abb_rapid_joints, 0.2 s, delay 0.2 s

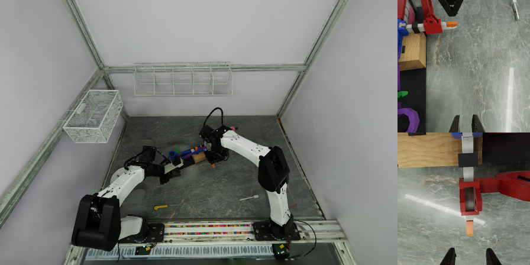R joints 41 120 103 -72 1 18, 316 -41 103, 3 1 -100, 38 -93 0, 31. L joints -8 74 40 -31 45 58, 242 149 117, 18 -75 -64, -97 -25 1, 13. Camera -114 58 871, 64 -2 -77, -2 -100 1
T_ROB_R: MoveAbsJ [41.0,119.5,103.3,-71.5,1.1,18.3], vmax, fine, tool0;
T_ROB_R: g_MoveTo 30.7;
T_ROB_L: MoveAbsJ [-7.9,74.1,39.7,-31.0,45.4,57.7], vmax, fine, tool0;
T_ROB_L: g_MoveTo 12.8;

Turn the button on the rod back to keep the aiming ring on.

T_ROB_R: MoveAbsJ [40.9,120.0,102.7,-70.6,0.4,18.1], vmax, fine, tool0;
T_ROB_R: g_MoveTo 30.5;
